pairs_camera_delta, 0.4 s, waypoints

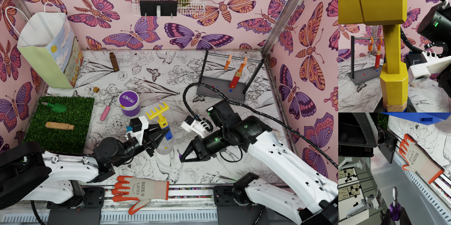R 48 147 658, -80 51 31, 47 22 85, 11. L -16 50 685, 84 -51 16, 51 66 -55, 20. Camera 849, 2 -48 -88

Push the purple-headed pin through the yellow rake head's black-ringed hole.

R: position x=-34 y=-21 z=-29 rotation rx=+1.2 ry=-3.6 rz=+13.5 grip=-11 | L: position x=-10 y=+10 z=-6 rotation rx=+5.0 ry=+8.3 rz=+13.1 grip=-12
